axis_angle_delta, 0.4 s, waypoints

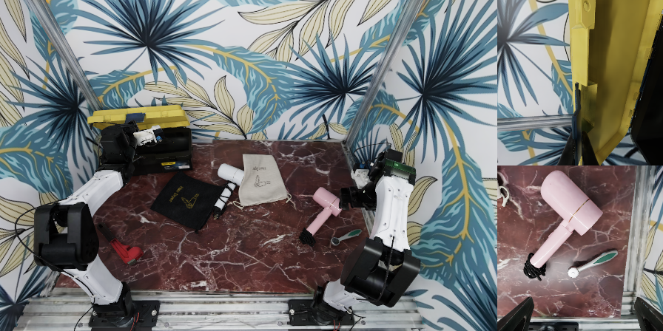R 274 -424 193, 20 0 -98, -2 -100 0, 91. L 553 340 288, 99 14 -9, -9 -1 -100, 5. Camera -111 -58 886, 62 -2 -78, -1 -100 2

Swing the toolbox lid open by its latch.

left position: 4.6 0.9 5.5; rotation: 0.23 -0.97 -0.05 3.2; gripper: 0.0
